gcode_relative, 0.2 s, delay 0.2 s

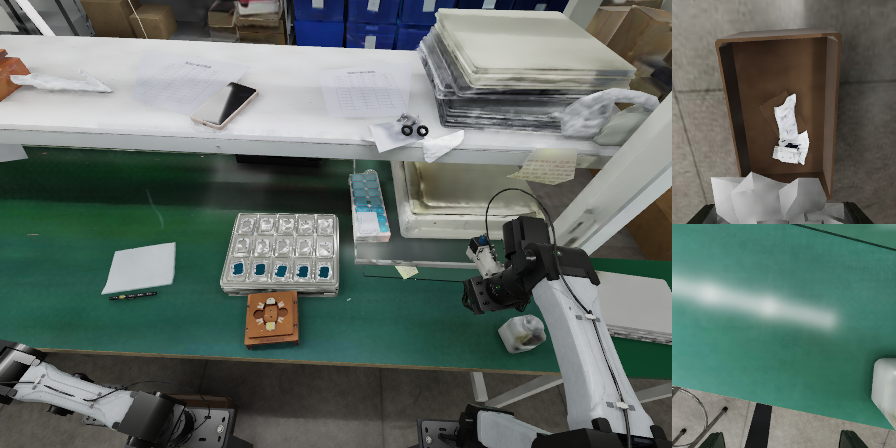R 241 -316 829, 22 6 -97, 22 -97 -1, 56. L 67 637 328, 0 1 -100, 100 -5 0, 58. Camera -69 -8 1466, 62 1 -79, 4 -100 2

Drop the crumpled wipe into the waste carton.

T1 G91 G1 X0.0 Y0.0 Z0.0 A0.0 B0.0 C0.0 S56.9
T2 G91 G1 X0.5 Y1.0 Z-24.6 A0.1 B0.0 C-0.1 S18.5
